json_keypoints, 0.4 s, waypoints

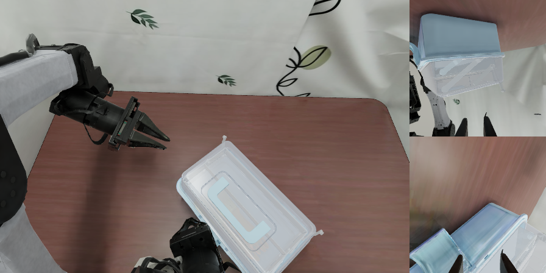R 147 27 79, 65 19 -74, 66 35 66, 33. L 304 99 139, -19 -88 -43, 96 -27 13, 13. Camera 74 3 573, 49 2 -87, 4 -100 0
{"right": {"points": [69.4, 4.1, 168.1, 129.4, 17.4, 61.8, 164.2, 35.6, 96.7]}, "left": {"points": [326.5, 204.6, 190.7, 319.7, 94.4, 140.7, 288.1, 103.3, 136.5]}}

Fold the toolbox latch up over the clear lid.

{"right": {"points": [89.9, 14.4, 190.0, 108.4, 11.0, 66.6, 160.1, 48.1, 92.4]}, "left": {"points": [326.7, 204.3, 190.9, 319.4, 94.4, 140.8, 288.9, 102.9, 136.7]}}
